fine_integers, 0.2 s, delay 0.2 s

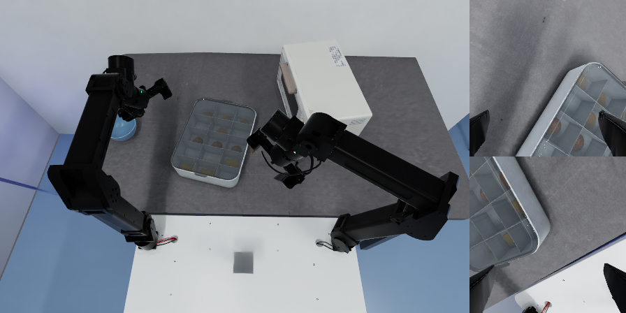R 164 -59 210, 19 32 -93, -65 -67 -37, 92. L 379 284 209, 50 -17 -85, 32 -87 36, 91. Camera -181 10 885, 48 2 -88, 1 -100 -2
16418,-5929,21023,-25652,10194,-845,9152,37852,28407,20855,27108,6000,6788,9147

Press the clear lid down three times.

done
